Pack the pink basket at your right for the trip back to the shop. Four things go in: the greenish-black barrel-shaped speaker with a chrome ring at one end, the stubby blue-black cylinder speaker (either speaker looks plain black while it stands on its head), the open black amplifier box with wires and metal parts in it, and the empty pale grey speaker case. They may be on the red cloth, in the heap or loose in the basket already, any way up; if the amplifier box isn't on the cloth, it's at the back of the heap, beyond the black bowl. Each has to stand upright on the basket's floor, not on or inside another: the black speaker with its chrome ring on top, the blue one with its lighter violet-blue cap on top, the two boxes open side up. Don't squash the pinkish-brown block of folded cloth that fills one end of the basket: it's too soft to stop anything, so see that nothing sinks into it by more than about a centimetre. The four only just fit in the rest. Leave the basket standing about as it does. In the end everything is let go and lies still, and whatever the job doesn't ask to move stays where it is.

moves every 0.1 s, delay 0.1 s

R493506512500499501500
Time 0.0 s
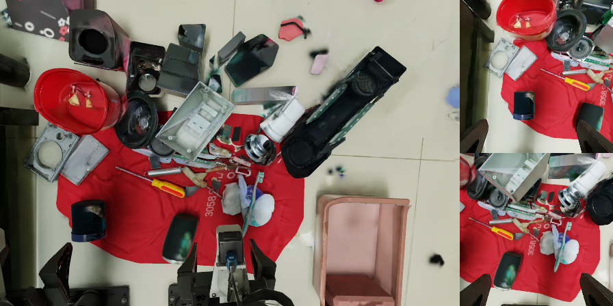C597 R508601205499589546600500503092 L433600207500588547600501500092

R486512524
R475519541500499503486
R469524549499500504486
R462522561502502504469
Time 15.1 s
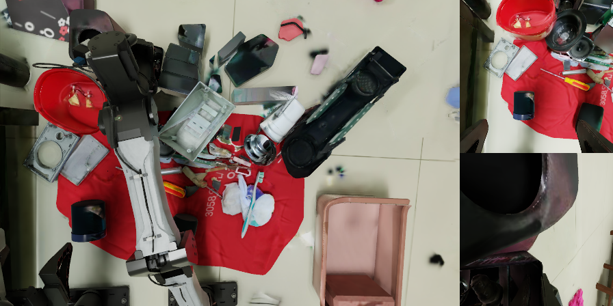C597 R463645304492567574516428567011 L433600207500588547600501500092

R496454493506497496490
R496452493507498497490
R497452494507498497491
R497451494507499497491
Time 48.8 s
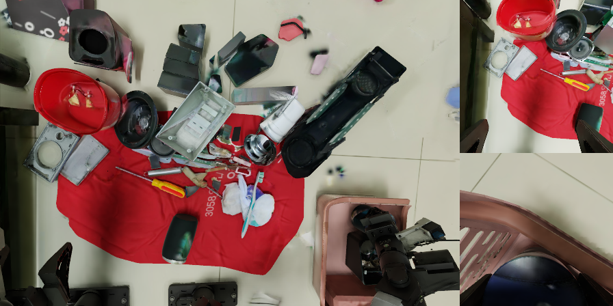C597 R620656192543586527553500415087 L433600207500588547600500500092

R485505497496498503500
R478500494496498505500
R480486495497498503500
R485472497498499500500
R489459500499497498500
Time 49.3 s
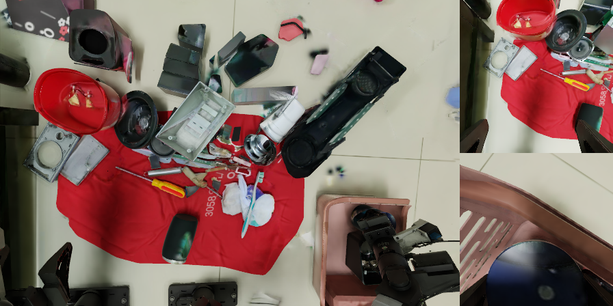C597 R616654191539589525553500415087 L433600207500588547600500500092

R490449502499495498500
R473444509498486498500
R456444516497477499500
R435449526496467501491
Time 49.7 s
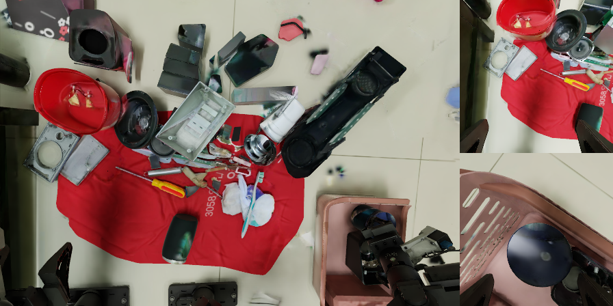C597 R609642189533591524559499419087 L433600207500588547600500500092

R426453535497461502491
R420462541497458502475
R419470545497458502479
R418477546497458502470
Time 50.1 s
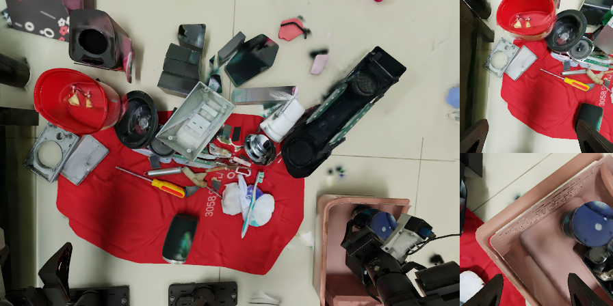C597 R584630200517594528585500448058 L433600207500588547600500500092

R417481546497458503479
R417482544498458503481
R417482543499458502490
R417487542500459503495
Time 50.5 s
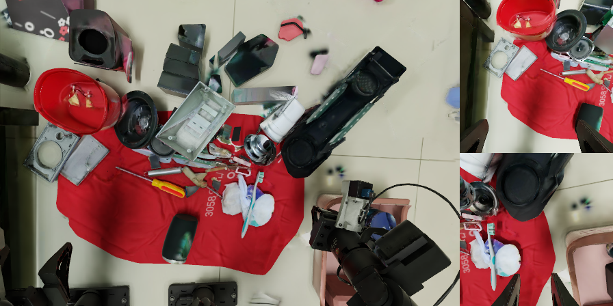C597 R557627214499597526599504489029 L433600207500588547600500500092

R417492541499459504500
R416493539500459505500
R416497539500459505500
R417501537499460505500
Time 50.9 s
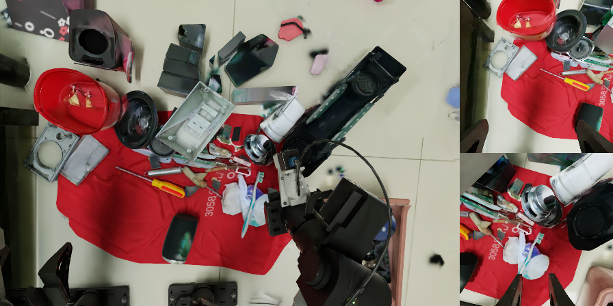C597 R529622227487596524595505532028 L433600207500588547600500500092

R418502535500461504500
R425502531501465504500
R431503526502468503500
R442504521502473503500
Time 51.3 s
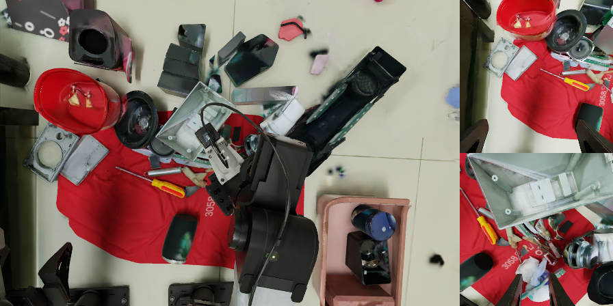C597 R505620238477595520576505565028 L433600207500588547600500500092

R448505517501476502500
R461502510501481501500
R470500506502485500500
R482501501500490500500
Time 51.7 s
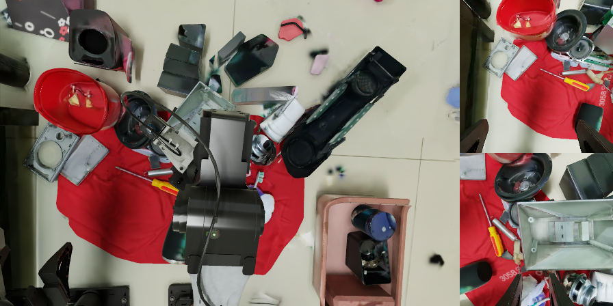C597 R492619243474595519562501579028 L433600207500589547600500500092

R488503499498494501500
R492507498497496501500
R492510498496496501500
R492510497496497501500
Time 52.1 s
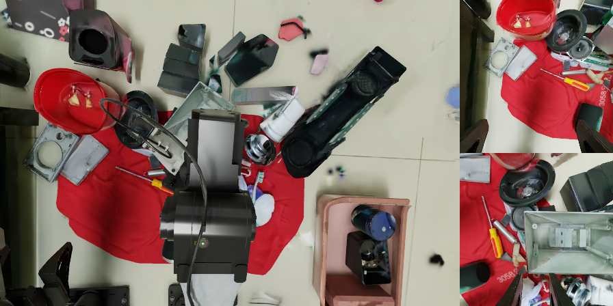C597 R491617243474594521560499580028 L433600207500589547600500500092

R492510497496497501500
R492510497495497501500
R492510497495497501500
R492510497496497501500
R492510497496497501500
R492510496496497501500
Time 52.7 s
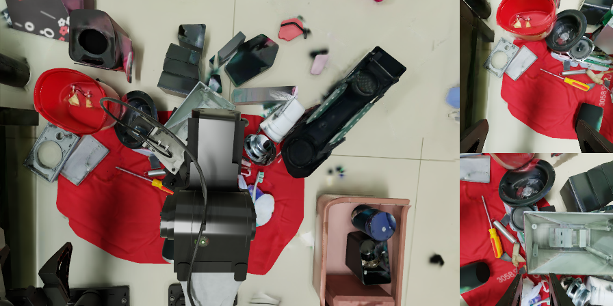C597 R491617243474594520560499580028 L433600207500589547600500500092

R492510496496497501500
R492510496495497501500
R492510496496497501500
R492509496496497501500
R492510496496497501500
R492509496496497501500
R492510496496497501500
R492509496496497501500
R492510496496497501500
R492509496496497501500
R492509496496497501500
R492509496496497501500
R492509496496497501500
R492509496496497501500
R493509496496497501500
R496507497497498501500
R498506499
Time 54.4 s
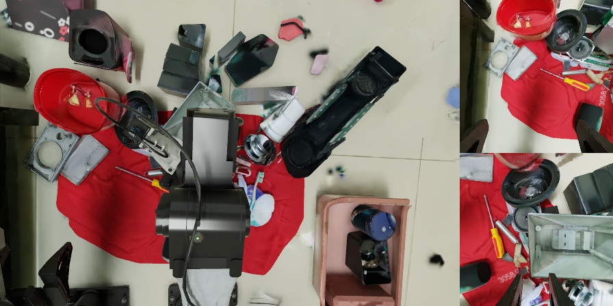C597 R489618243473595519558500581028 L433600207500589547600500500092

R498505499
R498504498
R498504499
R498504499
R498504499
R498504499
R496509498
R493513497498498501500
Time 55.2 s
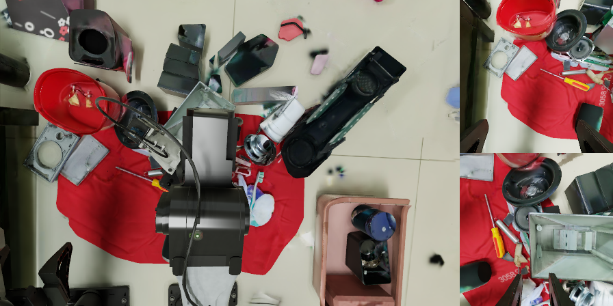C597 R489620243473595517558502582028 L433600207500589547600500500092

R490513497
R489506498503498500500
R490503497505498500500
R491500497506498500500
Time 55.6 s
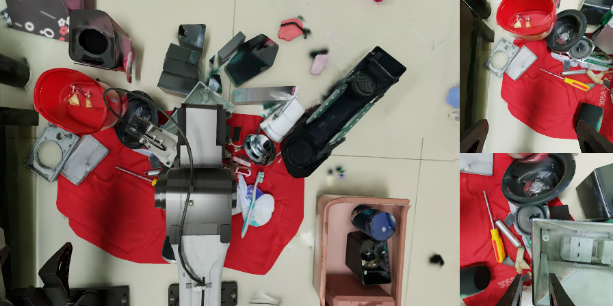C597 R486629243473595513555505583028 L433600207500589547600500500092

R492503498505500500500
R492509500504501500500
R493512502503501500500
R496511504
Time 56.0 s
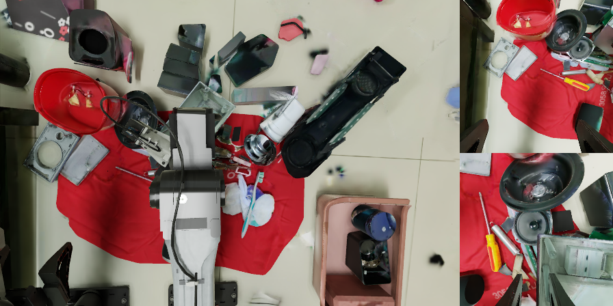C597 R483636243472595514554503584028 L433600207500589546600500500092

R499501503502502500500
R500495501
R500494501
R500494501
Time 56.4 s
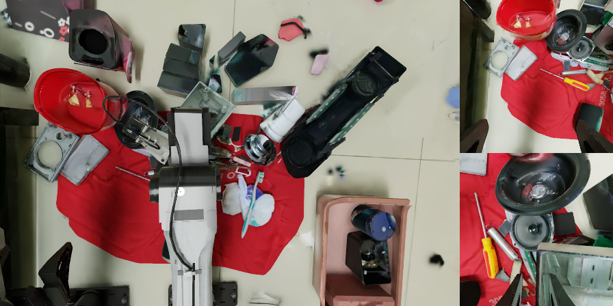C597 R483638244472595515554503584028 L433600207500589546600500500092

R500494501
R500494501
R500494501
R500494501
R500494501
R501494501
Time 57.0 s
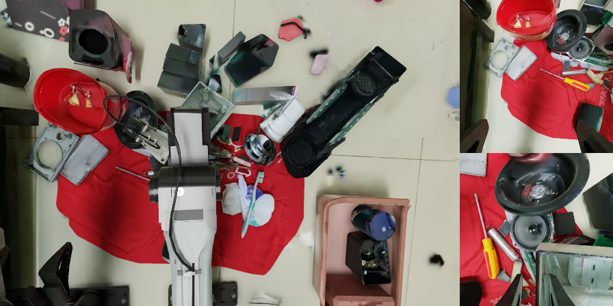C597 R483638244472595515555503583028 L433600207500589547600500500092

R501494501
R501494501
R501494501
R501494501
R501494501
R501494501
R501494501
R501494501
R501495501
R501495501
R500497501
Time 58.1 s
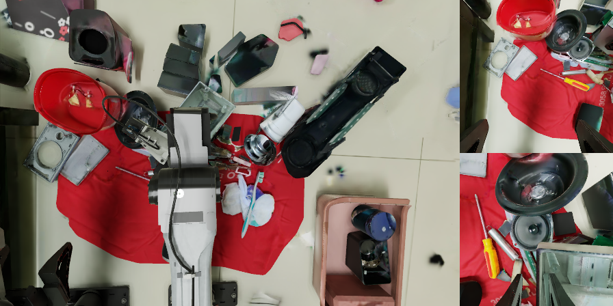C597 R483637244472595516555502583028 L433600207500589547600500500092

R500498501
hold
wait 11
R501499500500500500471
R500499500500500500471
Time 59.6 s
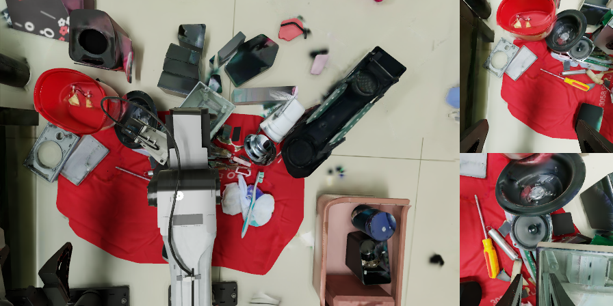C597 R483636244473595517555501583008 L433600207500589547600500500092

R500500500500500500492
R499506498
R499506497
R499506497
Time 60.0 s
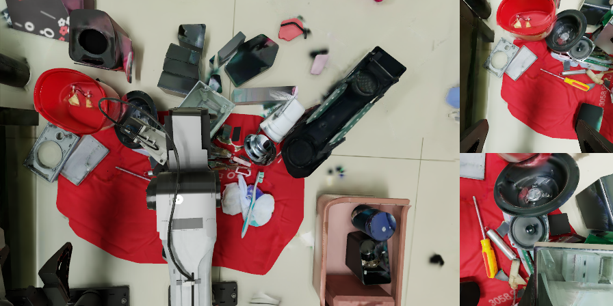C597 R483635245473595519556499583002 L433600207500589547600500500092

R499501500
R499496503497500501498
R499487505497500501498
R499486507497500501498
R512487502495506500498 L510510497495502501500
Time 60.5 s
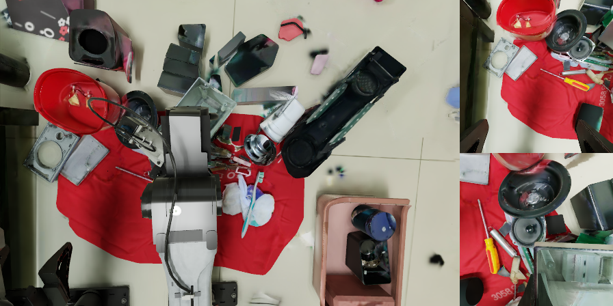C597 R483626245473594520556498583002 L433600207500589547600500500092

R525485497494513498498 L520520495490504502500
R548486481493527495498 L533531491485507503500
R569490469492539491498 L541537488482508504500
R581495457490547490498 L551541484479509504500
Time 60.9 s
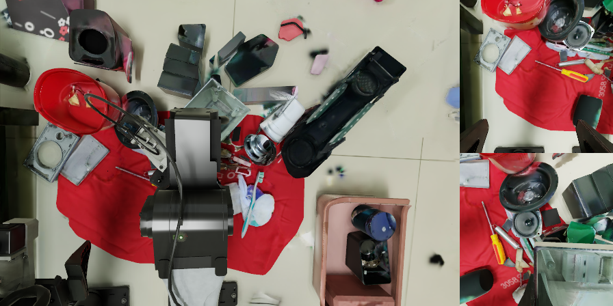C597 R492620242480596521571500571002 L442608205500594534600503492092

R583492452492550489498 L558545481477509504500
R579495451494550489498 L565546480477509503500
R578500452494551489498 L568545479478509502500
R577504453495551489498 L566544477478507501500
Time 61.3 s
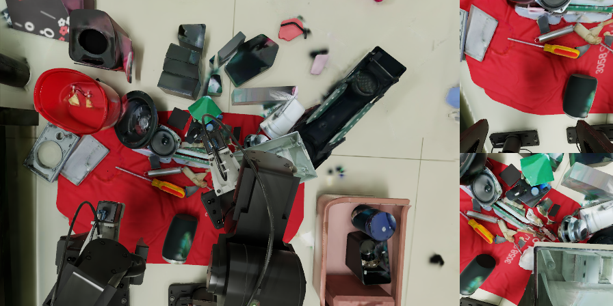C597 R518615228501598522596493527002 L462623200496599509597506478092

R578504453496551488498 L562545475478506501500
R577504450496551487498 L554544475480504501500
R576503449497551486498 L548542476482503500500
R575503448498550485498 L531541477486501500500
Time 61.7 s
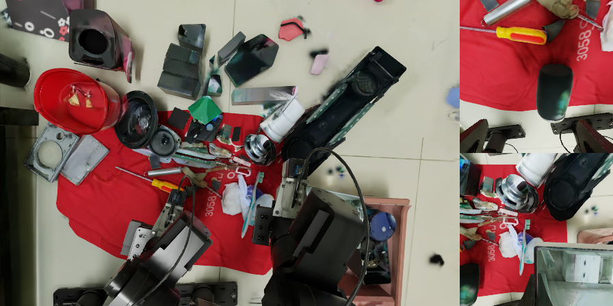C597 R542614215522596516595482476002 L480639195492599489595505469092

R575504447499550485498 L517541479489500501500
R575512449499549486498 L505532483493499500500
R575520451498548488498 L499526486495499500500
R568525456499543490498 L498517489496499500500
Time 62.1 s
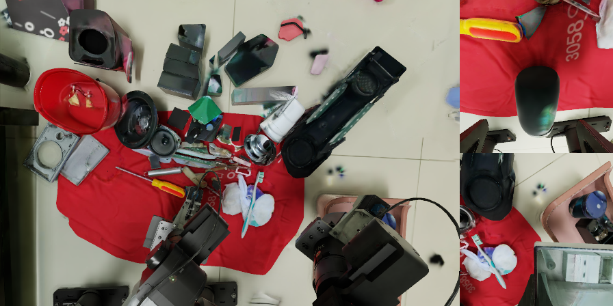C597 R566613203541591506568474432002 L484648192493599484595502469092

R564531462500540492498 L498509489496500500500
R552537468499534496498 L499505491497500500500
R543538471499529498498 L499505491497500500500
R530534477498523501498 L499505491497500500500
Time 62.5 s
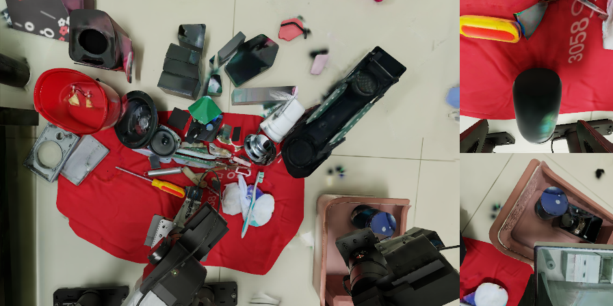C597 R584618195549587497537476410002 L484650192493598484595502469092

R520530482498518502498 L499505491497500500500
R512525487497512503498 L499505491497500500500
R509520490496508502498 L499505491497500500500
R507519491495505502498 L500503492
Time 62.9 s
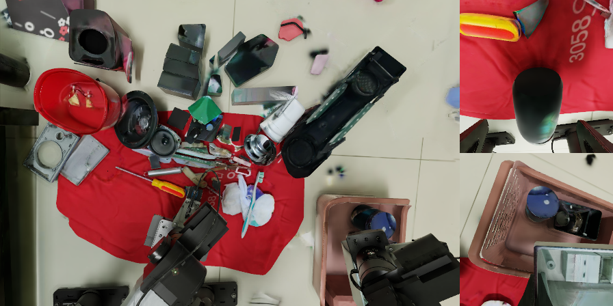C597 R587621193548587494525480405002 L483651191492598482595502469092

R507518491494504502498 L501500495
R507519491494503503498 L501499497
R506519490493503503498 L501498498
R506519490493502503498 L501498498
